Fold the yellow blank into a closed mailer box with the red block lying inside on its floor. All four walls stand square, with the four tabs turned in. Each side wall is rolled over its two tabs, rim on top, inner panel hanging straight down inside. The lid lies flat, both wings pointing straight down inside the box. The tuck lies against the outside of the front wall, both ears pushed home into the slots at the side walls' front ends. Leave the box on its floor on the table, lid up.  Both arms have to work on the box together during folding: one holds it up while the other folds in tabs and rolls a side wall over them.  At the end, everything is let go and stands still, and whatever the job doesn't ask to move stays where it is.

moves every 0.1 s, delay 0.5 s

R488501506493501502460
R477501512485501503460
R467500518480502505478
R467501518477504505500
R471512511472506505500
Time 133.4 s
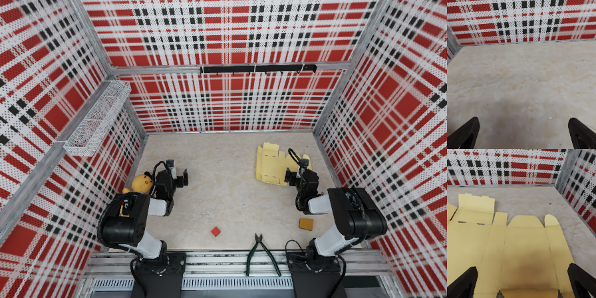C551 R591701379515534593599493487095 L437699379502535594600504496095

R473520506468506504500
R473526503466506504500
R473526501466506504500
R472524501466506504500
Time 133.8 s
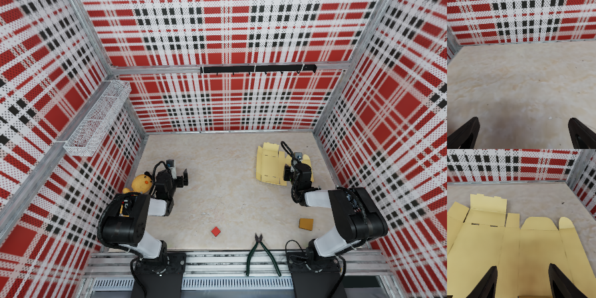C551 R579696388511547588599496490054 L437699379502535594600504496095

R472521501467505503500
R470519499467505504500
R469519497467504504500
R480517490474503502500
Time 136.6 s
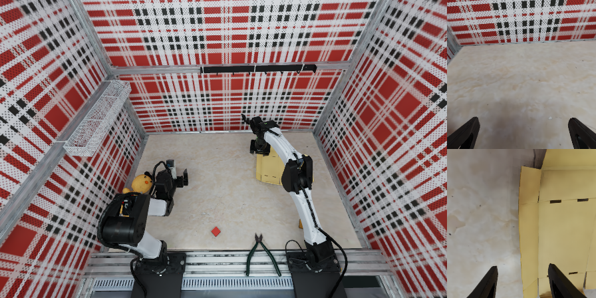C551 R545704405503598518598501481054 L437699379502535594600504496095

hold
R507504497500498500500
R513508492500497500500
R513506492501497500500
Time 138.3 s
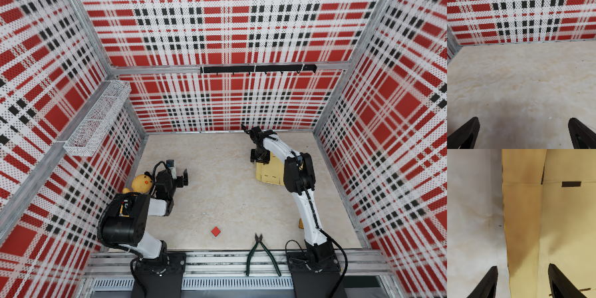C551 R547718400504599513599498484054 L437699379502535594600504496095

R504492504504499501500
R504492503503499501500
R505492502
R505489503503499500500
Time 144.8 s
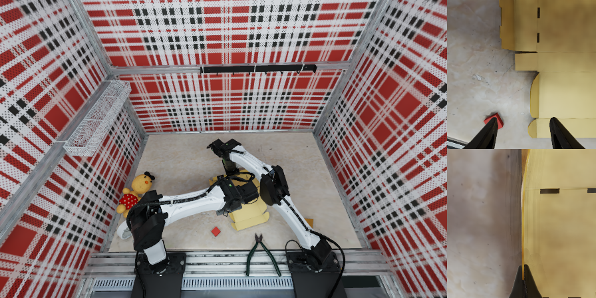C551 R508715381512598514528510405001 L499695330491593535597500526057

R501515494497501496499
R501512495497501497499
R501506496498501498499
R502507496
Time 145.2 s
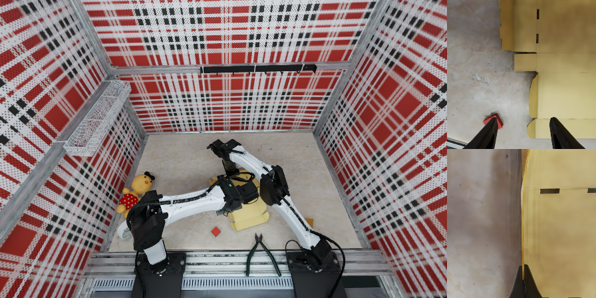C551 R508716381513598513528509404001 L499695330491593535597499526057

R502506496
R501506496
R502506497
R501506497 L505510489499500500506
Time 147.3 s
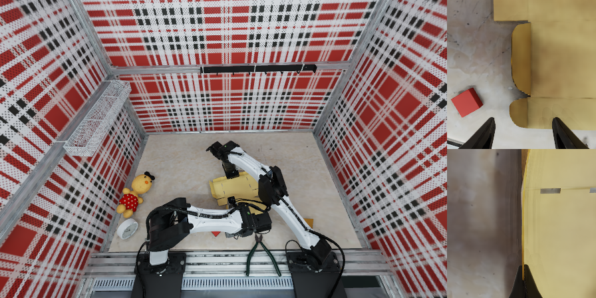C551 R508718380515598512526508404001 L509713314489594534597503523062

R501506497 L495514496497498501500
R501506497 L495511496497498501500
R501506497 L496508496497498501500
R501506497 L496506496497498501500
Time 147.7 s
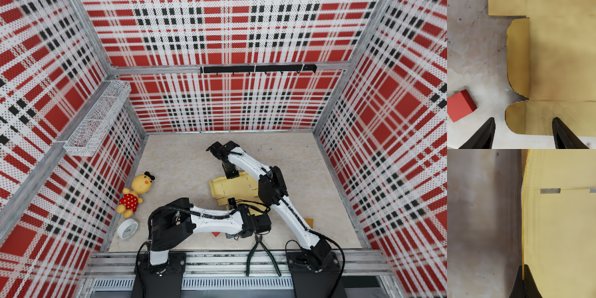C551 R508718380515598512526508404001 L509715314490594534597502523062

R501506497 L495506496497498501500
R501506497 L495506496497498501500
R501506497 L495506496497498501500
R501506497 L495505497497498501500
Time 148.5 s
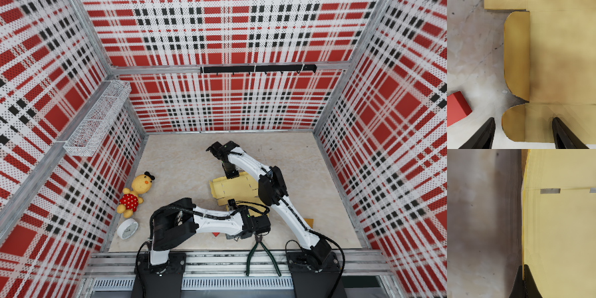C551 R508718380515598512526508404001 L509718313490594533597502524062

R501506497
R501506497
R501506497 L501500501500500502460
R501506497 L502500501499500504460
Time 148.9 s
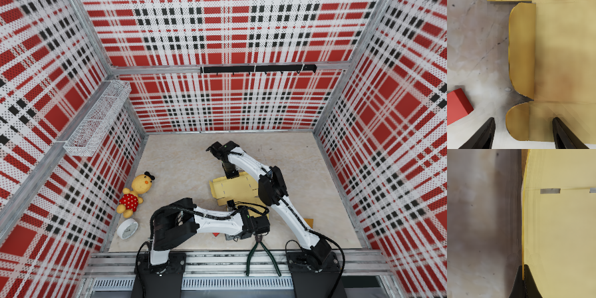C551 R508718380515598512526508404001 L508719312489594531597503525062

R501506497 L504499502499500505460
R501506497 L507496502499500505477
R501506497 L507495502499500505491
R501506497497499500499 L503496502499500506500
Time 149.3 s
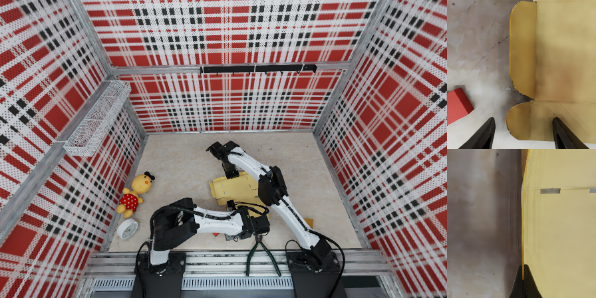C551 R508718380516598512526508404001 L508719312489595531597503525043

R501506497 L502495502499500504500
R501506497 L502495502
R501506497 L502496502
R501506497 L502495502
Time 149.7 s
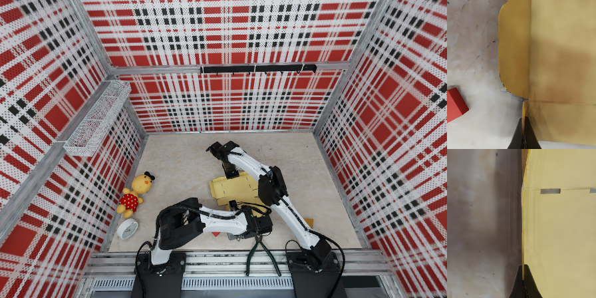C551 R508718380516598512526508404001 L510720312484594529597508525001

R501506497 L502496502
R501506497 L502495502
R501506497 L501496502
R501506497 L501497502
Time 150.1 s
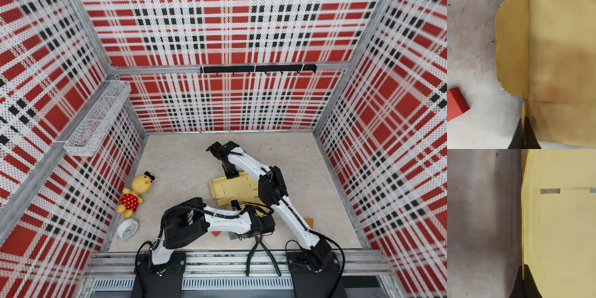C551 R508718380516598512526508404001 L510720312481594529596512524001

R501506497 L501499501
R501506497
R501506497
R501506497
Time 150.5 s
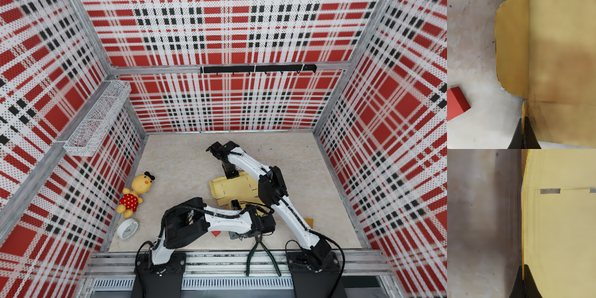C551 R508718380516598512526508404001 L510720312481594528596513524001

R501506497
R501506497 L500499501501499500530
R501506497 L500499501501499500530
R501506497 L500500501501500500519
R501506497
R501506497
R501506497
R501506497 L499487500501502499500
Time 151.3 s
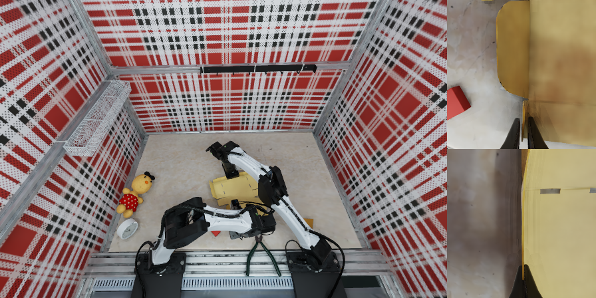C551 R508718380516598512527508404001 L510719313481594528596512526030

R501506497 L499473500501502497500
R501506497 L499461500501501495500
R501506497 L501449500502501492500
R501506497 L503458501502501493500
R501506497 L501473500501501496500
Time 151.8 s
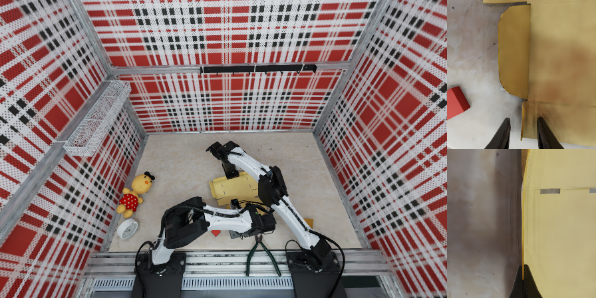C551 R508718380516598512527508404001 L510719313481594529596511526030

R501506497 L492489508508501496522
R501506497 L486494516515500495522
R501506497 L483496523522499492512
R501506497 L489494529526499489500
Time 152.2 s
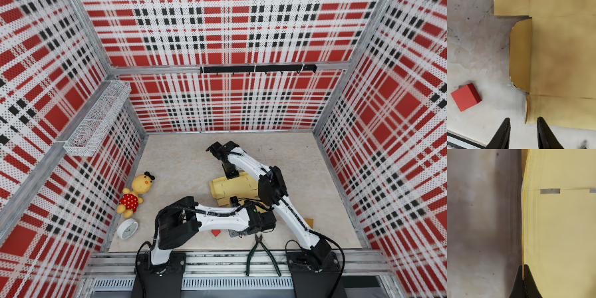C551 R508718380516598512527508404001 L511709313486594530596506526030

R501506497 L496496533528499486500
R501506497 L499499534529498485500
R501506497 L501500535529498485500
R501506497 L503499534529499484500
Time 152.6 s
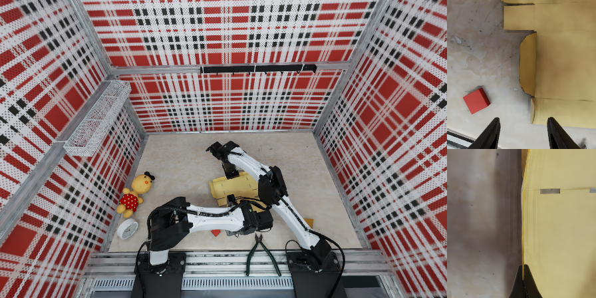C551 R508718380516598512527508404001 L505709316485591538596505526052

R501506497 L508493528523499486500
R501506497 L511494520516500488500
R501506497 L514496514510500489500
R501506497 L509503509506501493500
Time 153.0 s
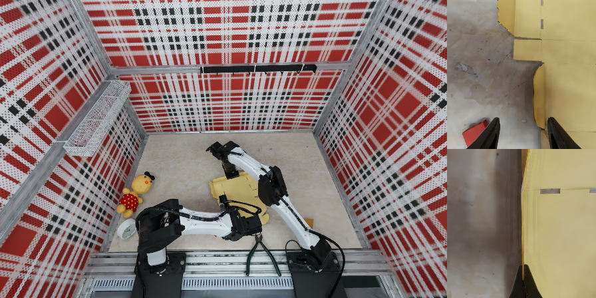C551 R508718380516598512527508404001 L499713323489580559596493526052

R501506497 L505507506504501496500
R501506497 L503509505503501498500
R501506497 L503508503502501498500
R501506497 L502508503
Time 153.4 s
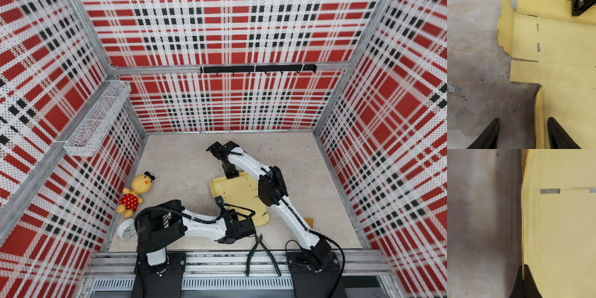C551 R508718380516598512527508404001 L500714329495570572595480525052

R501506497 L502508503
R501506497 L501509502
R501506497 L501507502
R501506497 L501503502
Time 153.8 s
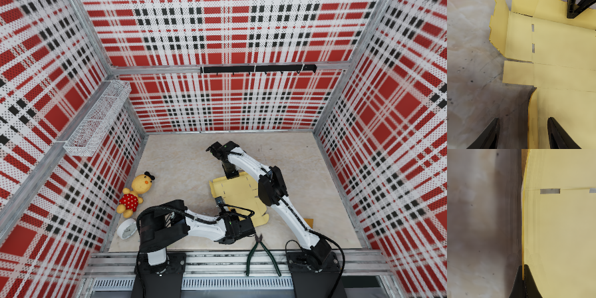C551 R508718380516598512527508404001 L500717330497569573594478525052

R501506497 L501501502
R501506497
R501506497
R501506497
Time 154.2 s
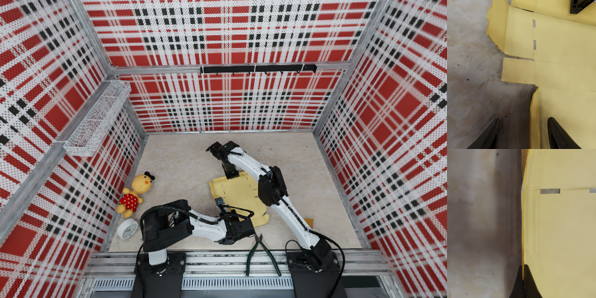C551 R508718380516598512527508404001 L500720330497568573594478525052

R501506497
R501506497
R501506497
R501506497
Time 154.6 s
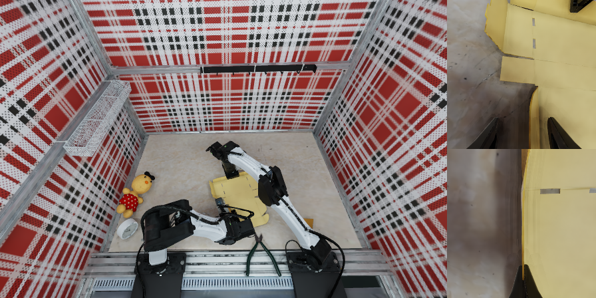C551 R508718380516598512527508404001 L501720330498568573594477525052

R501506497
R501506497 L503499501
R501506497 L506499502
R501506497 L509498502501499501460
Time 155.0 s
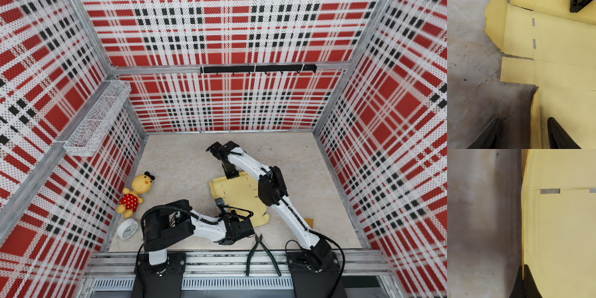C551 R508718380516598512527508404001 L501720331498568574594477524052

R501506497 L512496503502499503460
R501506497 L511494502502499502468
R501506497 L505495501501499502487
R501506497497499500529 L500497499
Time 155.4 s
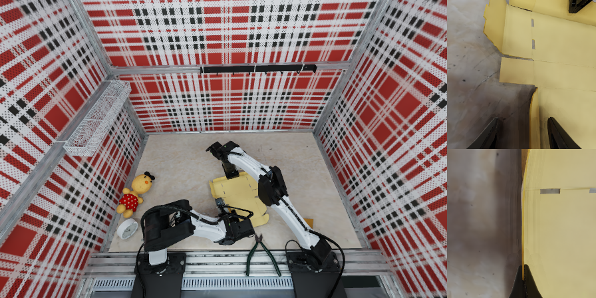C551 R508718380516598512527508404001 L501720331498567574594477524052

R502506497497499500529 L498499498
R501488498499499501520 L499498498
R499461502504499504500 L501498499
R499459503505499504500 L501498499
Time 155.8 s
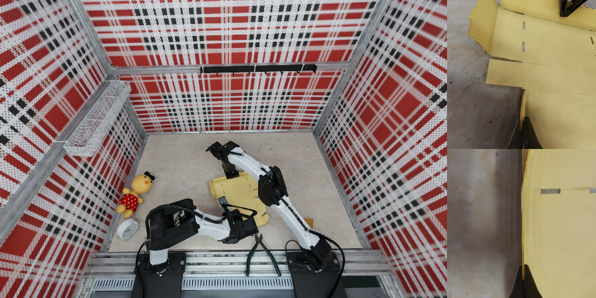C551 R508718380516598512526508404001 L504719333498566575594476524001

R498446505509499507500 L502498499
R496432507513499510500 L503498499
R496433507513499510500 L503498499
R495443509512499509500 L502499500
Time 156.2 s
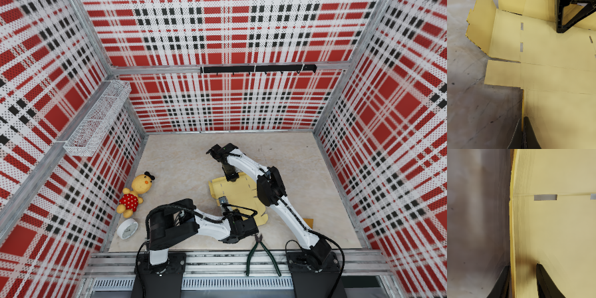C551 R509722378518598508526503404029 L503719332496566575595478524002

R494460510510499507500
R498473505505495503526
R502474501503491500526
R504473498501488498514
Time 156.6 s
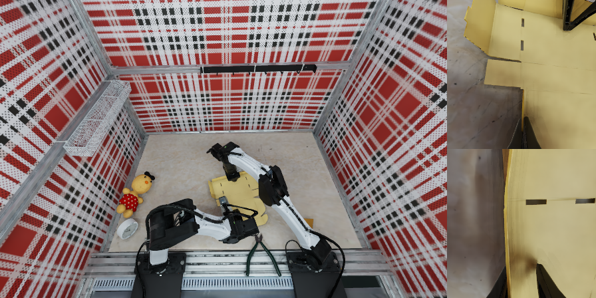C551 R510714377516598510526505404029 L504718332496566575595479524002

R506472497500486497500
R510472493503481497500
R514475488505476498500
R517472486508472499500
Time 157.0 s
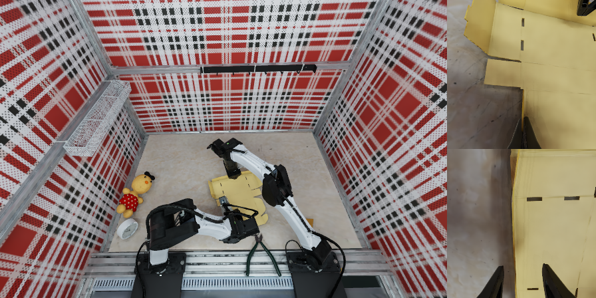C551 R510710377515598512528507404055 L504718332495566575594478525002

R509459496514470505500
R505456504517470508500
R505461504516470507500
R506467502515469506500
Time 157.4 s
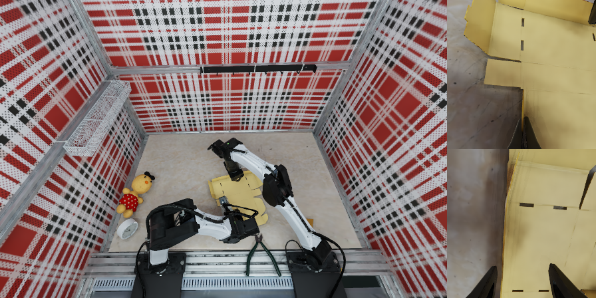C551 R516712370522598505543495410055 L504718332495566575594478525002

R507469501514469505500
R507469500514469505500
R507467501515469505500
R507467500515469505500
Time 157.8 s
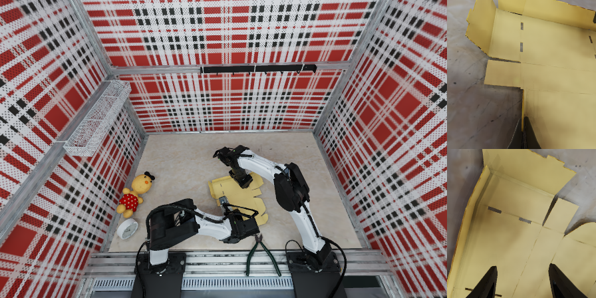C551 R522708363519598511566496425055 L504718332495566575594478525002

R507467500515469505500
R507468500514469504500
R508469499514469504500
R509471498514470504500
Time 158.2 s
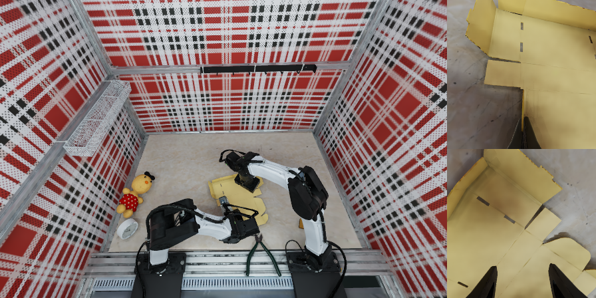C551 R529707356514597517584497446055 L504718332495566575594478525002

R509471497513470505500
R502473504512478506500
R501474505512479506500
R500476505511481506500
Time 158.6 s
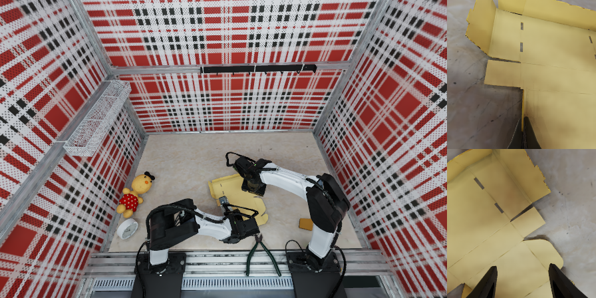C551 R534704350509597523596498473055 L504718332495566575594478525002

R503477502510481505500
R499475506510486506500
R498477508510488507500
R497479507510490507500
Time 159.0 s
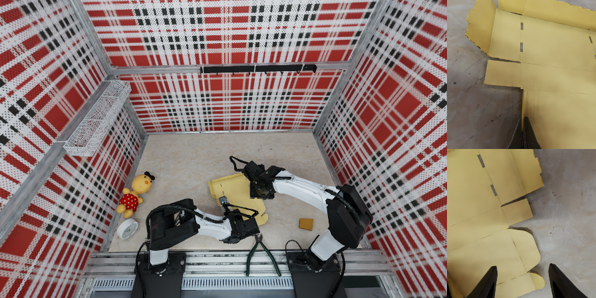C551 R539702345503596528600497497055 L504718332495566575594478525002

R499479506510490507500
R498477506510490507500
R498477507510490507500
R498478507510490507500
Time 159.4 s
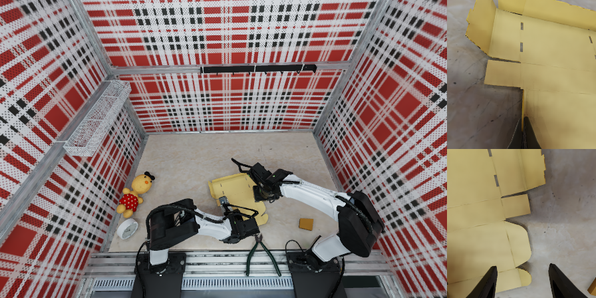C551 R542701343500596528599497512055 L504718332495566575594478525002

R497479508510493507500
R495479510510495507500
R493479512509497507500
R492480512509498507500
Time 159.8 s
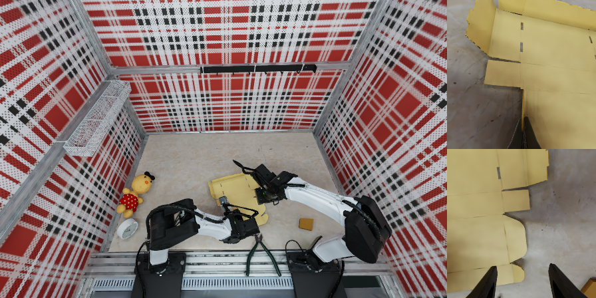C551 R544700340497596528598497521055 L504718332495566575594478525002

R493480512509499507500
R493480513509500507500
R493482512508500507500
R495487509506500505500
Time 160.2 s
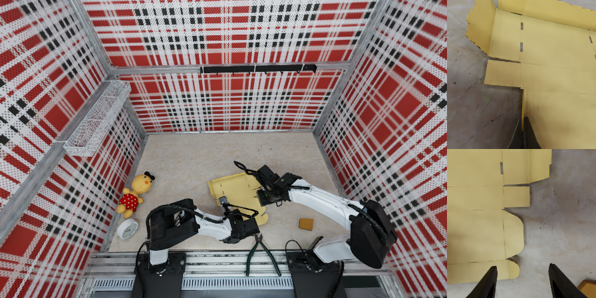C551 R545700339496596528596496527055 L504718332495566575594478525002

R496492506504500503500
R497496503
R498497502
R499498501
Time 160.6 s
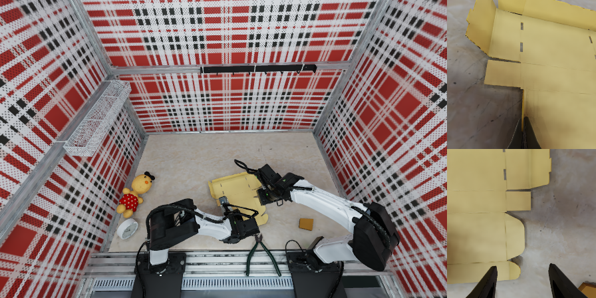C551 R544697341492594533596499527055 L504718332495566575594478525002

R499498501
R499498501
hold
hold
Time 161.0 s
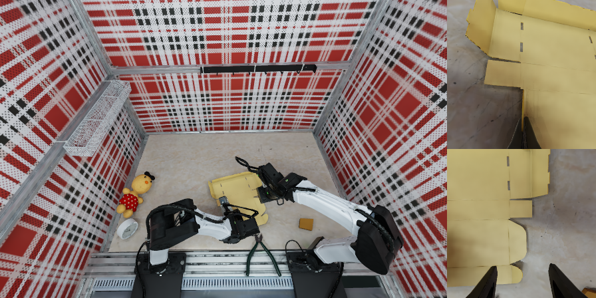C551 R544696342490593536596500527055 L504718332495566575594478525002

hold
hold
R502510487493500497506
R503520476486500494506
R503520477486501494500
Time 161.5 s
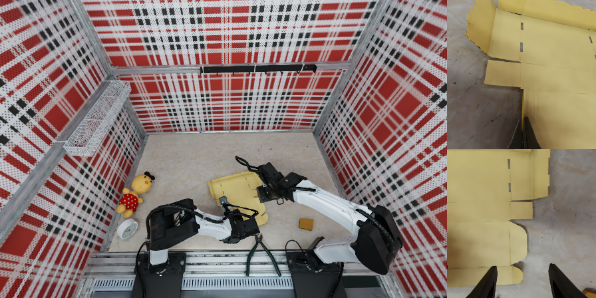C551 R543695343489593536596500527055 L504718332495566575594478525002

R504527469482501493500
R505529464480501493500
R504524469483501494500
R506528466481501493500
R508529465480502492500
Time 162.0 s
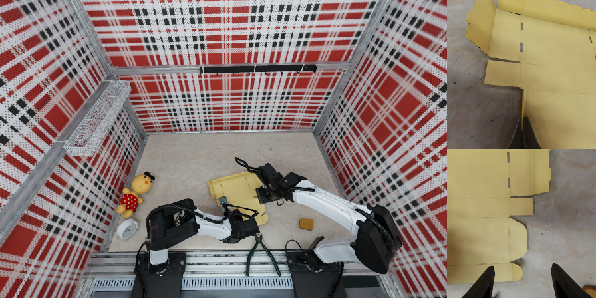C551 R543698340492595530596499528061 L504718332495566575594478525002

R508529465480501492500
R509530470484501493500
R509528477489501494500
R509527483492501495500
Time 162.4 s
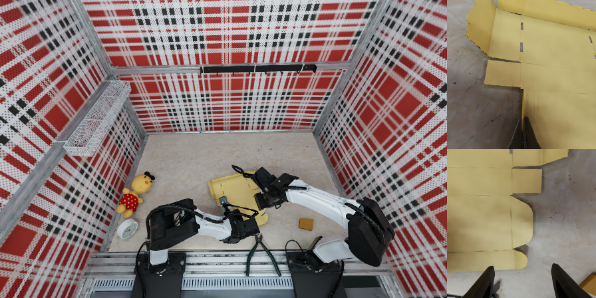C551 R543703334495598518596499528061 L504718332495566575594478525002

R507524487494501497500
R506522489495501497500
R505517490495501497500
R505517490495501497500
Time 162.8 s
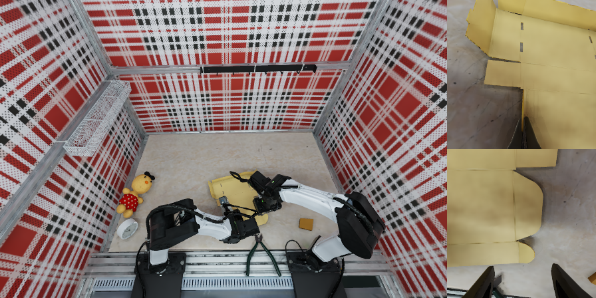C551 R543709328500600506596498528061 L504718332495566575594478525002

R506518489495500497500
R507519488495500497500
R507519488495500497500
R507516488495500497500
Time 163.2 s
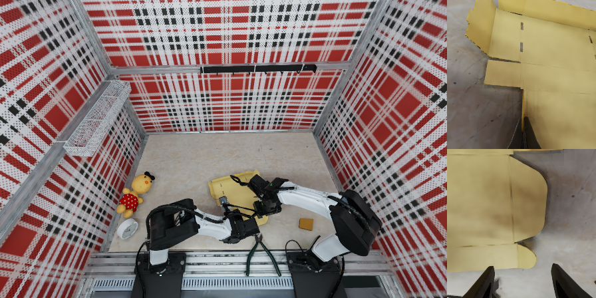C551 R543713327500600505596498527061 L504718332495566575594478525002

R507513489495500497500
R507511488495500497500
R508511488495500496500
R508511487494500496500
